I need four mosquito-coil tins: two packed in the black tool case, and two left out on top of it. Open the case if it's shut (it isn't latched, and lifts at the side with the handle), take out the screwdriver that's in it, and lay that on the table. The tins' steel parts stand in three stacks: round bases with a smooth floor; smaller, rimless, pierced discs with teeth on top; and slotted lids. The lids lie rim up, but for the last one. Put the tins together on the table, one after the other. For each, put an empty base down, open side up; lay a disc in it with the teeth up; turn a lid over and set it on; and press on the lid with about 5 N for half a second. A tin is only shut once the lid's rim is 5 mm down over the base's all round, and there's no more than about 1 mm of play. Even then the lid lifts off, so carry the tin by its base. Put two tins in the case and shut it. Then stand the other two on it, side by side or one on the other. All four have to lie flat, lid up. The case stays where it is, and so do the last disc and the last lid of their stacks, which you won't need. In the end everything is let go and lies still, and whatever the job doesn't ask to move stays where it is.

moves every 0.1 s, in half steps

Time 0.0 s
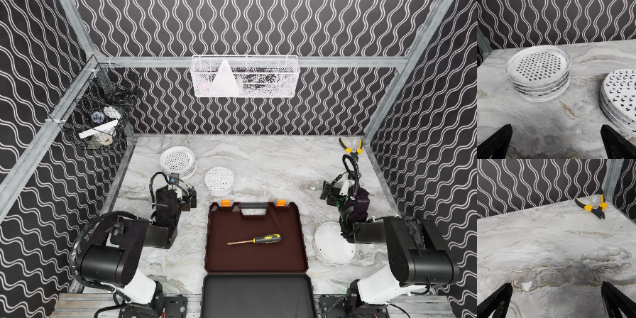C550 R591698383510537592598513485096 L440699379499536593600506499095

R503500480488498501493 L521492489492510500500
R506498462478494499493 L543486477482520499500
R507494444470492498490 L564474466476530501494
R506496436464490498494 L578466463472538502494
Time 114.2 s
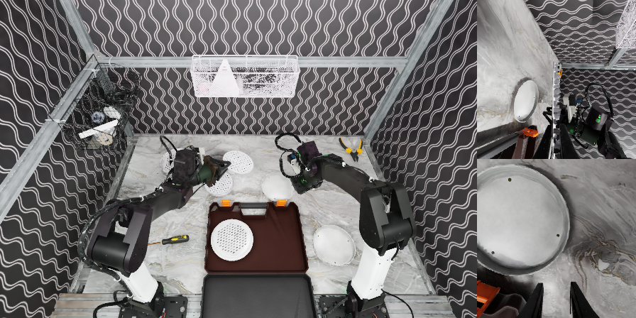C550 R555705384492594533587491549031 L490674389577529557526404512011

R487424511582396491505 L654570495467546524500
R489418511586398491508 L650588495469546526500
R491410511592398493505 L644592491473544526500
R489404511596400492508 L616594489477538521500
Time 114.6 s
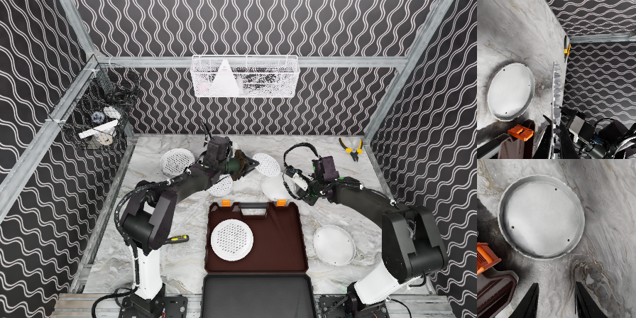C550 R555701379473581552555468578040 L516679392585539536538408511011

R486404505600402492505 L589596487479532519500
R482402499604404492508 L547582485481520515500
R479400491608406494506 L519564485485510511500
R479396485612410495509 L503550486486504509500
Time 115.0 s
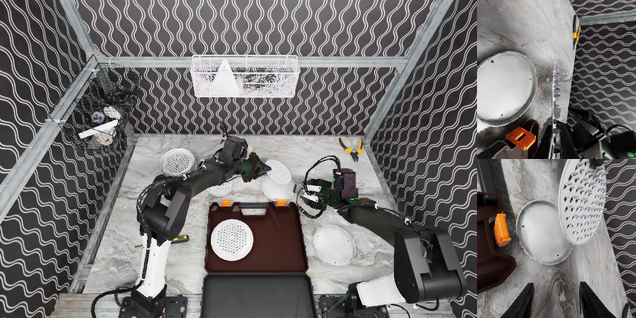C550 R555695376449559563520437575051 L525685391586545525544411510011

R479392479616414497506 L501542490488504507500
R480394475612422501507 L501540490490502505500
R480396473610430503500 L502538492490502505500
R482408473598442504505 L502534494490502505500
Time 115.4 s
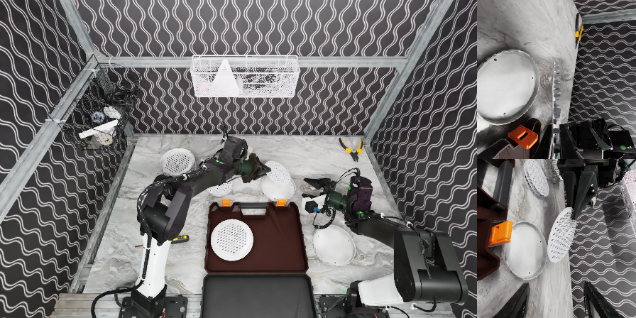C550 R554686373427528562502410543059 L525686390585546524545411512011

R486424471586450505500 L502532496492502504500
R490430473574460504500 L500520496
R496434474568468504500
R499444480552478503500 L502490502
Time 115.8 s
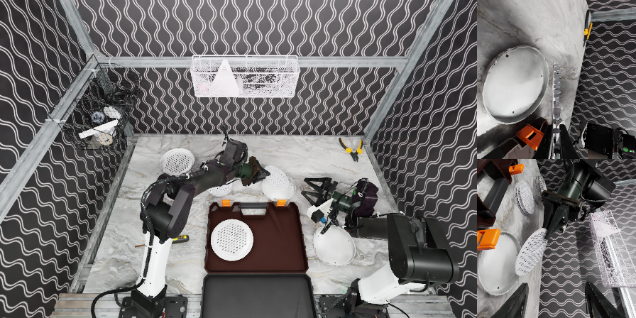C550 R552680370416508553500401514061 L524691389584549522547413515011

R501458486536488502500 L502490502
R502466492522494501500 L502490502
R504476496514498501500 L500494502
R506486498506498500500 L500494500
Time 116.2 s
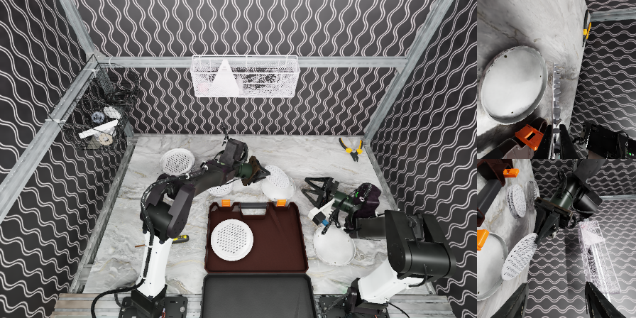C550 R552676368413502550500400503061 L525690390584549522547413514010

R506490498 L500494500
R506492500 L500494500
R506494502 L500496500
R504494502 L500496500
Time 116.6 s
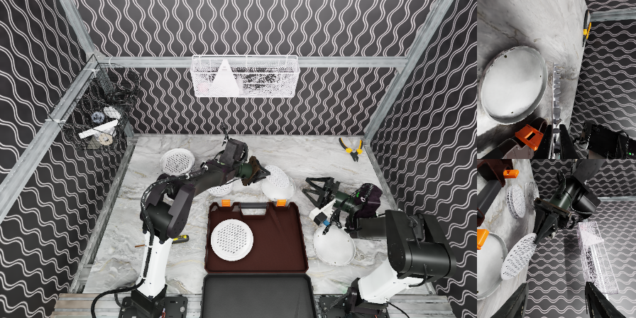C550 R552676368413501549500400503061 L525690390584549522547413514010

R502494502 L500496500
R500494502 L500496500
R500494502 L500496500
R500496502 L500496500
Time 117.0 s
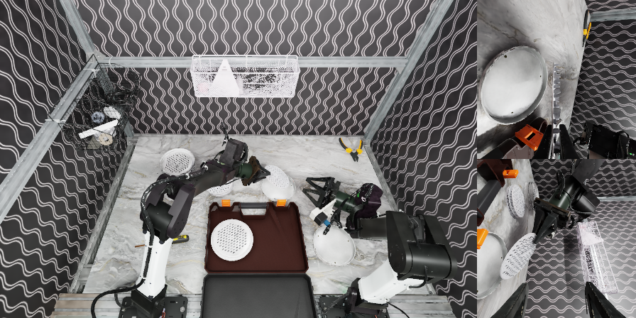C550 R553676368413501549500400503061 L525690390584549522547413514010

L500496500
L500496500
L500496500
L500496500
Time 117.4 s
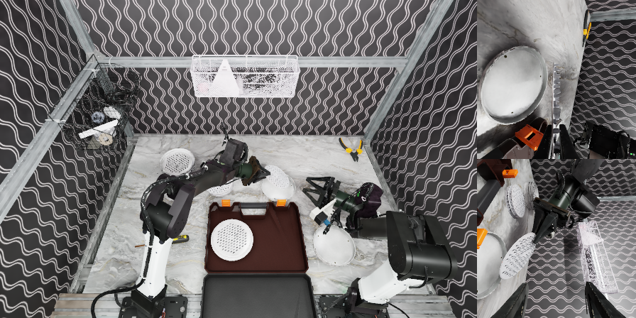C550 R553676368413501549500400503061 L525690390584549522547413514010

L500496500
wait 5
L512522505
L527548510
L531566514
L533586514
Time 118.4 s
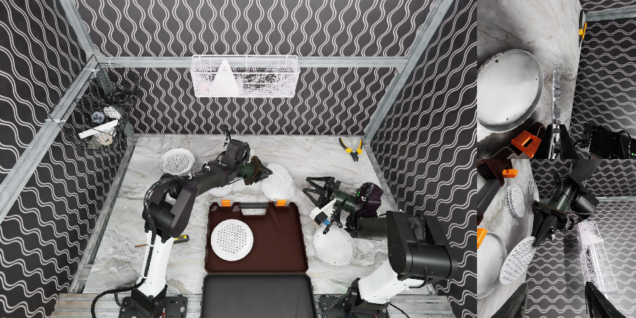C550 R553676368413501549500400503061 L527690391586546523545411510011

L523588511492496502500
L511574513494494502500
L505558514494494508514
L503560510493494516507
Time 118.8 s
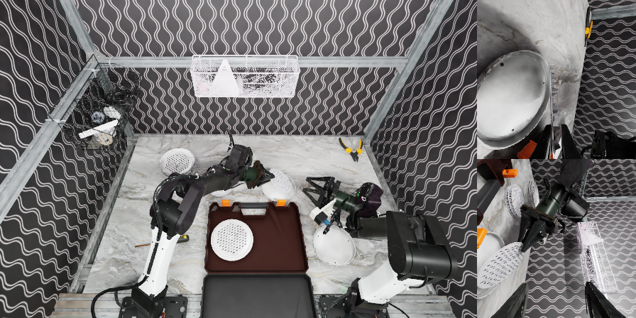C550 R553676368413501549500400503061 L530698391586547522545412511017

L498572506488496529510
L492584500482496541500
L484590493479496547506
L471598486477496553500
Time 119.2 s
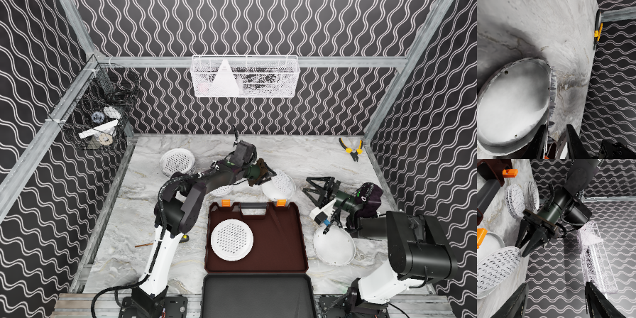C550 R553676368413501549500400503061 L531699394579556523555417512025

L461592478479496545500
L450584475480496537500
L446570475482498529500
L448554475483498525500
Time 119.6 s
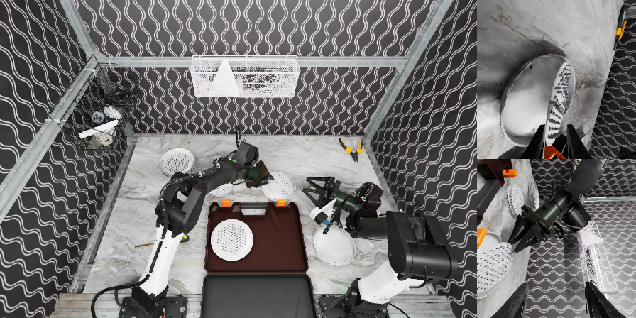C550 R553676368413501549500400503061 L528703392572566520564425515026

L444522475487498519500
L437492478489496517500
L409468489499484518500
L390452501511476519500
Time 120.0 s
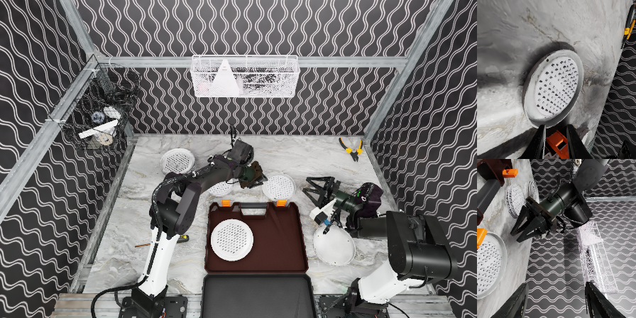C550 R553676368413501549500400503061 L520701389568570521568429517026

L354460511522462529500
L329474524528452538500
L312494535529446546500
L304506544529444552500
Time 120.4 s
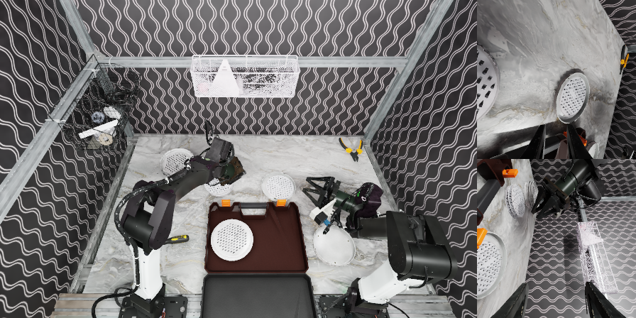C550 R553676368413501549500400503061 L496692392552574544573436522026

L300516544522442559500
L298522540516442563500
L296524534506444566500
L291524526496444566500
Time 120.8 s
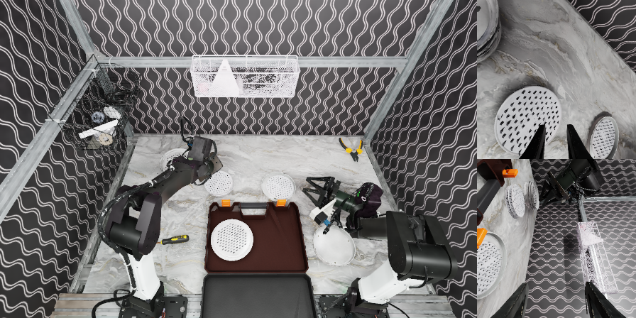C550 R553676368413501549500400503061 L472691399523576561579449534026

L287524519484444565500
L286520515476444564500
L291522516468446560500
L294542506455446557500
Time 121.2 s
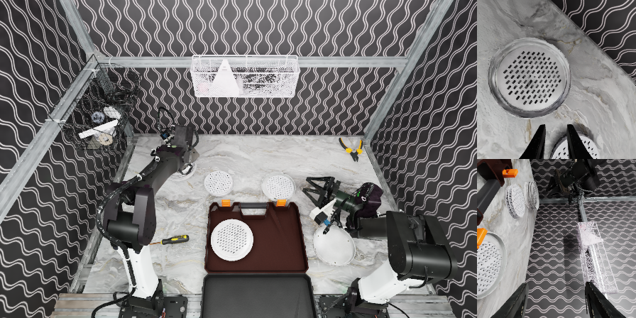C550 R553676368413501549500400503061 L439688407483578560575471559026

L321554491449454547505
L348554477448462537505
L404548464458476527500
L446542461467486520500
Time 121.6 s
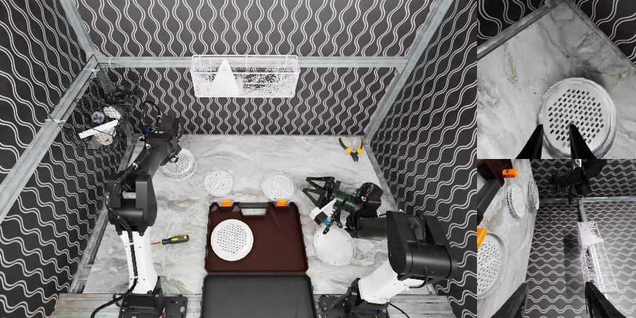C550 R553676368413501549500400503061 L420689410464582546567488574030

L472542462473492514500
L478538471477494511500
L483536477481494511500
L485534479481496511500
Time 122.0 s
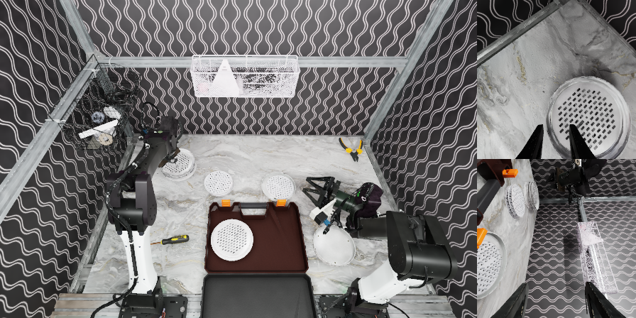C550 R553676368413501549500400503061 L418691408461583540565494576030

L487532483485496509500
L489522487488496507500
L494508494494498504500
hold
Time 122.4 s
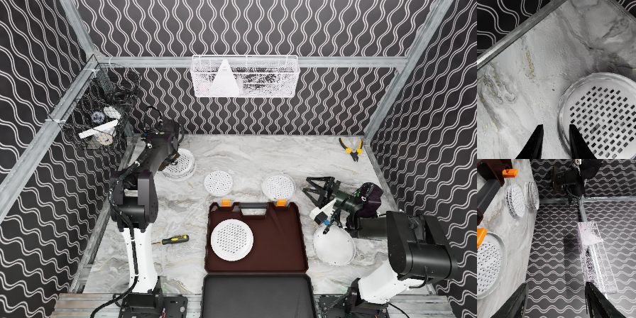C550 R553676368413501549500400503061 L416695405457584534564502577030

L500496502
hold
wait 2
L500526500
L498552500
